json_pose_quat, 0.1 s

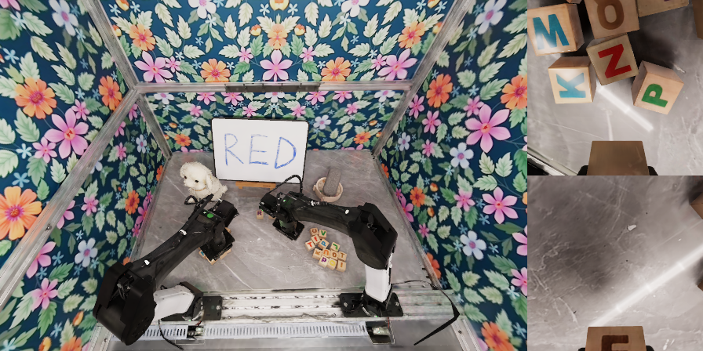R 246 -43 66, 10 -13 -99, -61 -79 4, 29. L 165 215 90, -2 1 -100, 67 -74 -2, 29. Camera -100 61 875, 62 -1 -79, -2 -100 0
{"right": {"position": [0.246, -0.043, 0.066], "rotation": [0.043, 0.943, -0.322, 0.069], "gripper": 0.029}, "left": {"position": [0.165, 0.215, 0.090], "rotation": [0.007, -0.932, -0.361, 0.008], "gripper": 0.029}}

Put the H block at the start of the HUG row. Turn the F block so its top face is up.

{"right": {"position": [0.253, -0.051, 0.075], "rotation": [0.081, 0.918, -0.331, 0.204], "gripper": 0.000}, "left": {"position": [0.163, 0.220, 0.093], "rotation": [0.006, -0.932, -0.361, 0.008], "gripper": 0.000}}
